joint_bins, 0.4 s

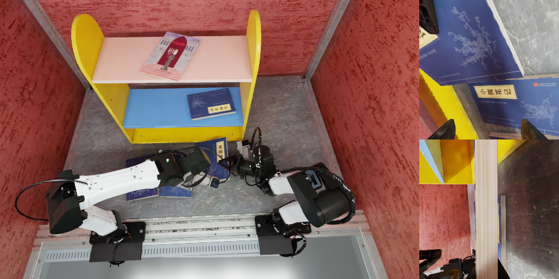R joints 21 82 10 46 -42 67, 231 -94 81, 37 87 -33, -6 -34 -94, 11. L joints -65 88 65 -48 -17 50, 184 20 125, 39 -15 -91, -83 35 -42, 63. Camera -125 -50 919, 49 0 -87, -4 -100 -2

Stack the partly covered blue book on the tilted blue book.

127 128 128 127 127 128 0 127 129 129 127 127 128 170
